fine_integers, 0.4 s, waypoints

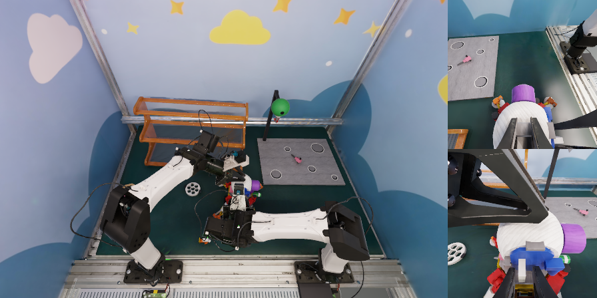R 217 2 180, 93 -11 -35, -10 -99 6, 18. L 267 -7 233, -7 -87 -49, -100 8 0, 16. Camera -138 74 882, 64 -2 -77, 0 -100 2
21711,184,17955,25004,-681,17184,1774,26729,-701,23262,15020,-16300,8732,1597

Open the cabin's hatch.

21633,446,18344,25330,-815,17297,1761,26785,-637,23255,14918,-16345,8733,1082
